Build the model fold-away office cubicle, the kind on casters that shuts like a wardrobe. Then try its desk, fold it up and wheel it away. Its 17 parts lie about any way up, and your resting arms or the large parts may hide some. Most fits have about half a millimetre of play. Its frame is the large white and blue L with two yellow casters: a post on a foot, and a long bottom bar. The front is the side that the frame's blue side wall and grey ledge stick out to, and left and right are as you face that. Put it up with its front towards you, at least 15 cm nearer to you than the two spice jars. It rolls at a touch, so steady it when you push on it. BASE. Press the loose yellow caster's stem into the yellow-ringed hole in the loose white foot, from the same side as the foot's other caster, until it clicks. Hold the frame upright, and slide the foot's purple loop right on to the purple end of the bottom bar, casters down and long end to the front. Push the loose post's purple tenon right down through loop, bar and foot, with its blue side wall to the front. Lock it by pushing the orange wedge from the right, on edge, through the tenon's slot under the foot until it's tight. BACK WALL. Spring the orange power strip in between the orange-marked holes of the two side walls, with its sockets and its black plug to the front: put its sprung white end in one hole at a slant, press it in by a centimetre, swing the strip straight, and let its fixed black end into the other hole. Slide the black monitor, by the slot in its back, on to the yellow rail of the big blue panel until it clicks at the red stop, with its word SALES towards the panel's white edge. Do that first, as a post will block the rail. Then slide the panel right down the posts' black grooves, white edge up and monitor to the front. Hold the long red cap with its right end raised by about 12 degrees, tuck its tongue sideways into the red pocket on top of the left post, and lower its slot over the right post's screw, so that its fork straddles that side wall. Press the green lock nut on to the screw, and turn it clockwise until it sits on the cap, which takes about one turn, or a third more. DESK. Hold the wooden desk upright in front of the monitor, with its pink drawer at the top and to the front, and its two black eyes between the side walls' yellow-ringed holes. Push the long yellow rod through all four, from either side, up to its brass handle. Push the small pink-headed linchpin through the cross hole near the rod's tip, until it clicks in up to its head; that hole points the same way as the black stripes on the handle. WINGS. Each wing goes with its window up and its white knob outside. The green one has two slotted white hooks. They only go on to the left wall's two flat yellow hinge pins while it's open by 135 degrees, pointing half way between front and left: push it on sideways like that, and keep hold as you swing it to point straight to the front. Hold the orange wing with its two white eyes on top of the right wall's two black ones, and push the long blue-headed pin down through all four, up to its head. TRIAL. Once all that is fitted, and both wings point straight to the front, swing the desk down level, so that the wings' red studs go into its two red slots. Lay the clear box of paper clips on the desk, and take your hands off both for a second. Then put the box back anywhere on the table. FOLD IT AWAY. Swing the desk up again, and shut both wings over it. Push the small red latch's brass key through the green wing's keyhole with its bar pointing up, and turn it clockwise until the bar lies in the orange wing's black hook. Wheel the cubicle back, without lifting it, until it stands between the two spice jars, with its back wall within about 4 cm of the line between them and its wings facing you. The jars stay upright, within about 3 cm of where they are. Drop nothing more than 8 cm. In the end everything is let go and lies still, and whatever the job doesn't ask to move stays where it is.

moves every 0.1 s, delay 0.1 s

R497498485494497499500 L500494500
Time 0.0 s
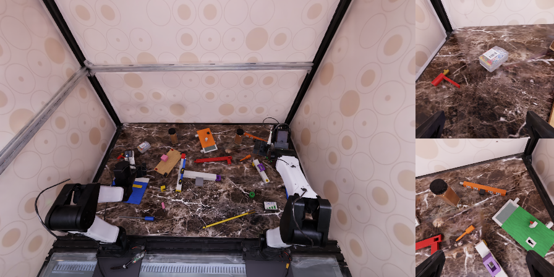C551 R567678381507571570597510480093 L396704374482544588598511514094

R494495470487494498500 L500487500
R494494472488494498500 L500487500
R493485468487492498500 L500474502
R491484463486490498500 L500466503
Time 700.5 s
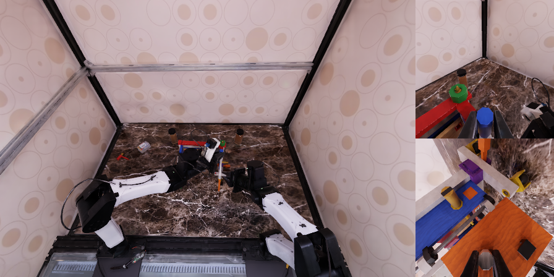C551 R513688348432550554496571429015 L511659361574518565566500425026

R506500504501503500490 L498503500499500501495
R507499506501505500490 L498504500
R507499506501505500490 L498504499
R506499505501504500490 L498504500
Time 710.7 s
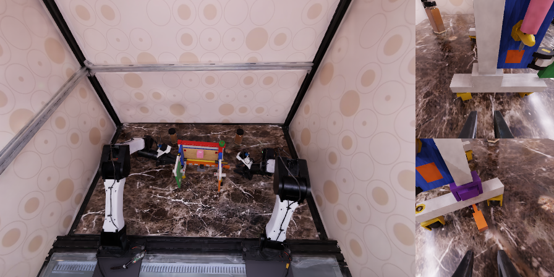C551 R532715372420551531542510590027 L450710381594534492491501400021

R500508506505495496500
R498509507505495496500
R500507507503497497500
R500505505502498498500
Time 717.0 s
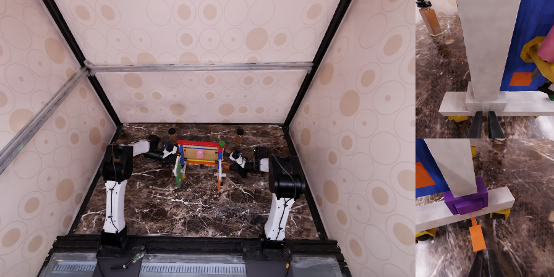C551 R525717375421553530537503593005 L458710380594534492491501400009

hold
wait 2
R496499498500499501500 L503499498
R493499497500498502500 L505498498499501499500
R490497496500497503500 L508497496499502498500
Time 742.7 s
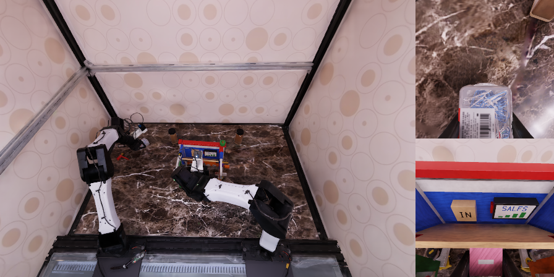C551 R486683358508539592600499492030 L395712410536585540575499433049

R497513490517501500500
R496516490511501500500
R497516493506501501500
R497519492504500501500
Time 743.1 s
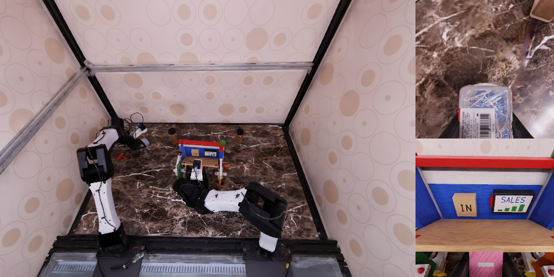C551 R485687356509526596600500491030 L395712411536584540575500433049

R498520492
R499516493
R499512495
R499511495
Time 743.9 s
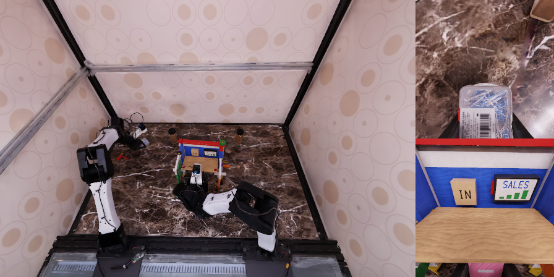C551 R485693356509524597600500491030 L395712411536584540575500433049

R500514496
R500512495
R500512495
R500512495
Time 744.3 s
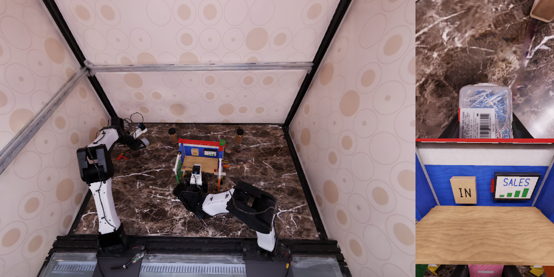C551 R485693356510523597600500490030 L395712411536584540575500433049

R500511495
R500511495
R501511495
R501511495
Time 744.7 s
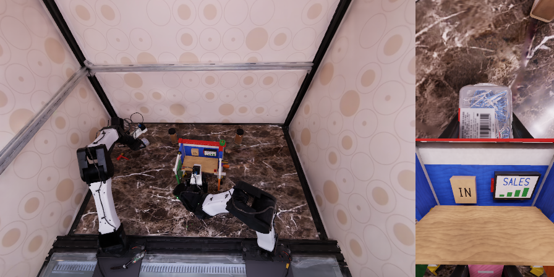C551 R485694356509523597600500491030 L395712411536584540575500433049

R500508496
R499502498
R499500498
R499500498
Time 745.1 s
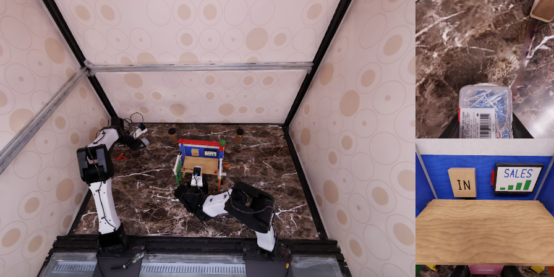C551 R485696355509524597600500491030 L395712411536584540575500433049

hold
hold
hold
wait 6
R500500500499500500517
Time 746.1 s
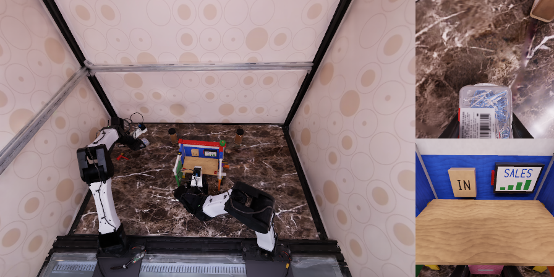C551 R485696355509524597600500491030 L395712411536584540575500433049

R500500500499500500517
R500498501500500500510
R501495503
R501494503
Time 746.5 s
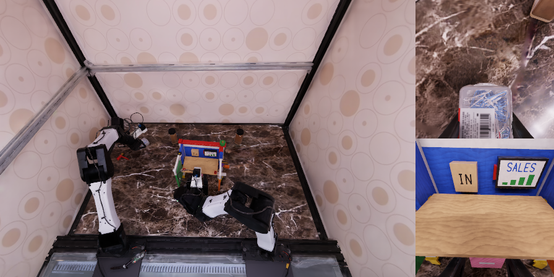C551 R485697354508526596600499492046 L395712411536584540575500433049

R501495503
R501495503
R500495502
R499494495
R499493489
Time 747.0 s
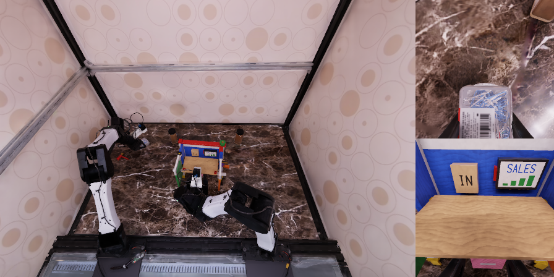C551 R484697354507525596600500492046 L395712411536584540575500433049

R500493486
R501492488
R503491490
R504491491
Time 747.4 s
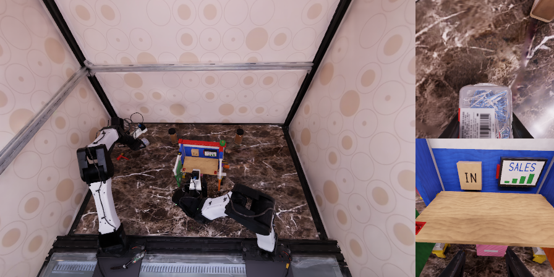C551 R484697351507526596600499493046 L395712411536584540575500433049

R503492490
R502492489
R502491489
R502491490
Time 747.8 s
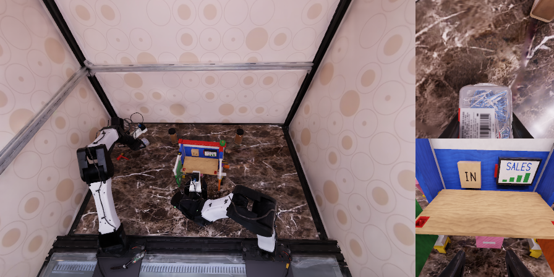C551 R484697348507526596600499493046 L395712411536584540575500433049

R502490494
R502491497502502501500
R502490499502502501500
R501490499502502502500
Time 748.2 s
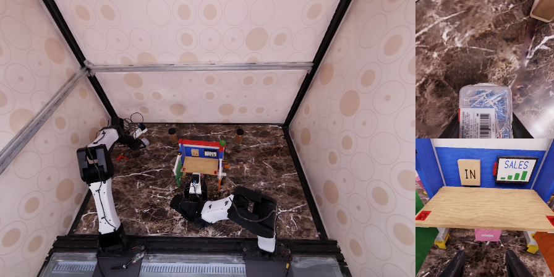C551 R484697346507526596600498493046 L395712411536584540575500433049

R501490499502502502500
R501490499502502502500
R500491499
R499493500
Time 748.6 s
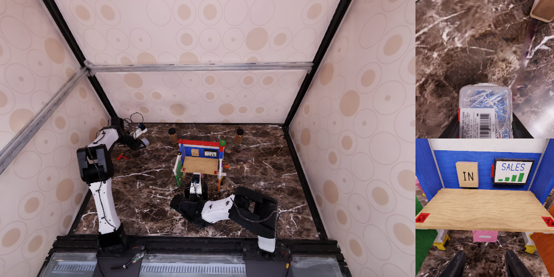C551 R485695346508525596600499492046 L395712411536584540575500433049

R498496500
hold
hold
hold
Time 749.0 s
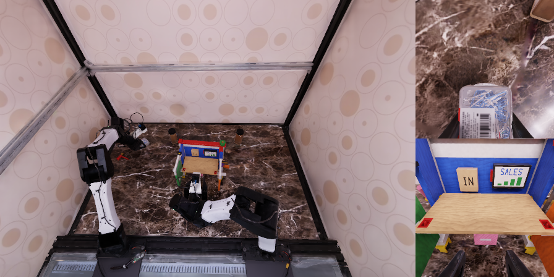C551 R484694346509524597600500491046 L395712411536584540575500433049

hold
R498494489498500500462
R497487478496500500462
R498478493491500500480
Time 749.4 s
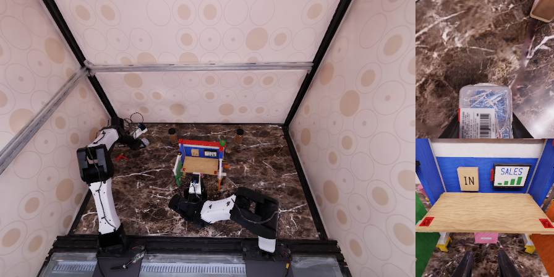C551 R482692344507526596600501492007 L395712411536584540575500433049

R504475514487501499500
R511479531484502497500
R512485535482501496500
R509485536480497496500
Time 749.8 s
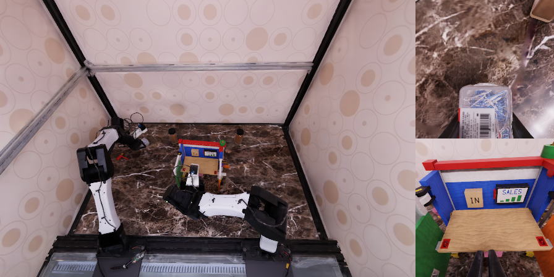C551 R483680351510534594599505488006 L395712411536584540575500433049

R508483539478495496500
R506488533481494497500
R504497523484494497500
R501509512487493495500
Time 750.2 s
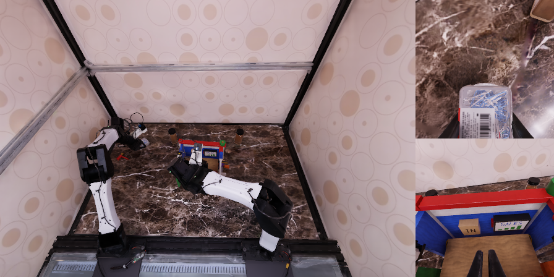C551 R486671364510546588599506486006 L395712411536584540575500433049

R499513508489494495500
R498512509491495496500
R499511511492497496500
R499513511492497496500
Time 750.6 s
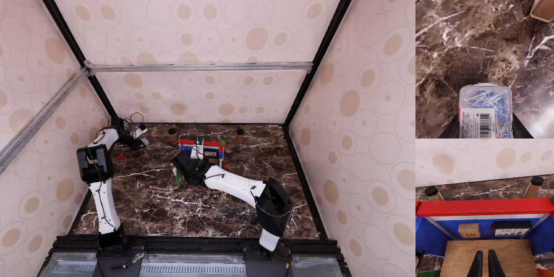C551 R486669365507551585599504489006 L395712411536584540575500433049

R499513511492497497500
R499513510493497497500
R499513508494498497500
R498514505495498497500
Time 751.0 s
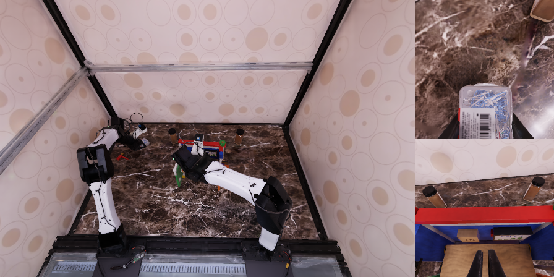C551 R486669368507554584599503489006 L395712411536584540575500433049

R498515504495498497500
R498515504496498497500
R498514504496498498500
R498514504496498498500
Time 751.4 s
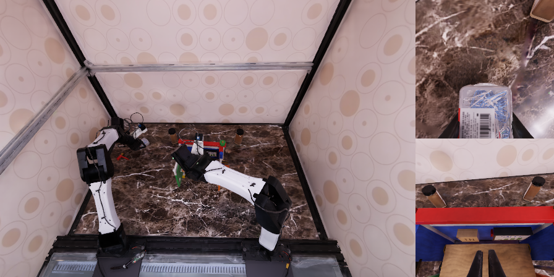C551 R486670367507555583599502490006 L395712411536584540575500433049

R498512504497498498500
R498507502
R498502501
hold
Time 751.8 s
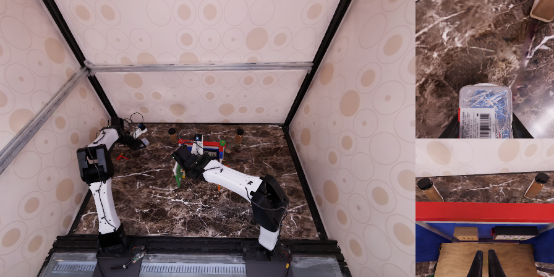C551 R486673368507558581600500491006 L395712411536584540575500433049

hold
hold
R500501503
R501503506
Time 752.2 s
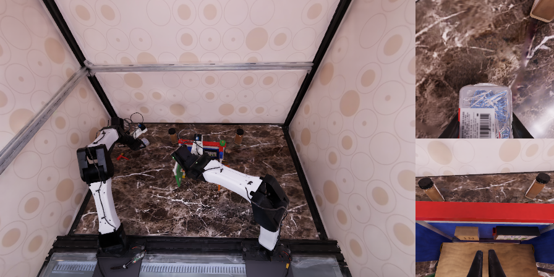C551 R485673368507557582600500492006 L395712411536584540575500433049

R502505508
R502507508
R501507506
R501508505
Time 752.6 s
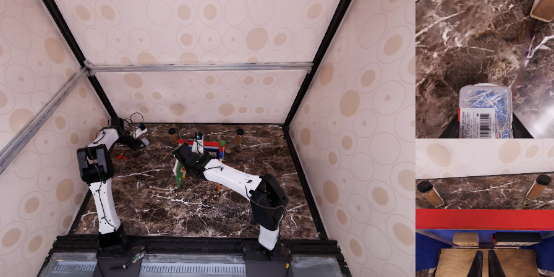C551 R486673371507557582600501491006 L395712411536584540575500433049

R501508506
R502509507499500500500
R502510507
R502509505
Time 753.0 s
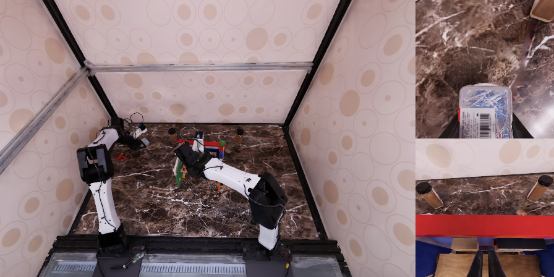C551 R486674373507557582600501491006 L395712411536584540575500433049

R501508504
R501508503
R501508503
R502509503
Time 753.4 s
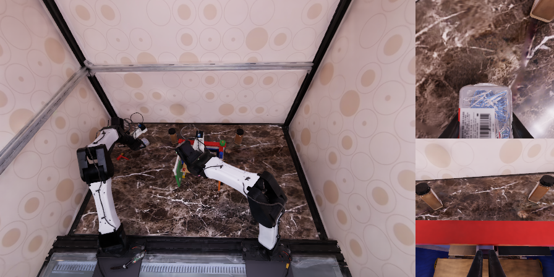C551 R486675375506557582600502491006 L395712411536584540575500433049

R503508501
R504507500
R505507498
R507508497
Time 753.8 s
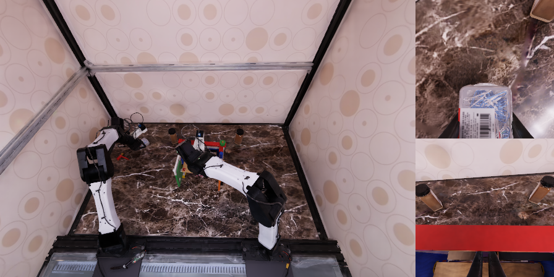C551 R486675376506557582600502491006 L395712411536584540575500433049

R508507497
R508505497
R508502497
R508500497
